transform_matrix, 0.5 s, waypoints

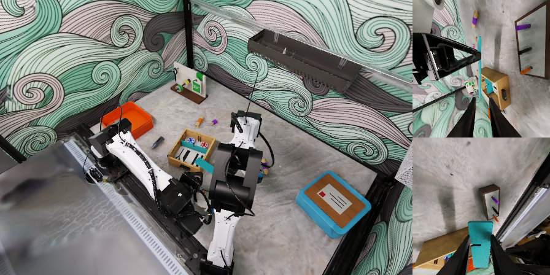R 245 -117 110, -35 12 -93, -92 -23 32, 35. L 168 -69 137, 86 22 -45, -48 8 -87, 25. Camera -96 -360 821, 46 44 -77, 69 -72 0
right matrix: 0.178 -0.918 -0.354 0.245 -0.965 -0.233 0.119 -0.117 -0.192 0.321 -0.928 0.110; gripper: 0.035
left matrix: 0.160 -0.481 0.862 0.168 -0.971 0.079 0.224 -0.069 -0.176 -0.873 -0.454 0.137; gripper: 0.025

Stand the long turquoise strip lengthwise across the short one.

right matrix: 0.155 -0.901 -0.405 0.232 -0.966 -0.224 0.127 -0.109 -0.206 0.372 -0.905 0.113; gripper: 0.025
left matrix: 0.154 -0.408 0.900 0.168 -0.968 0.120 0.220 -0.076 -0.198 -0.905 -0.376 0.130; gripper: 0.026
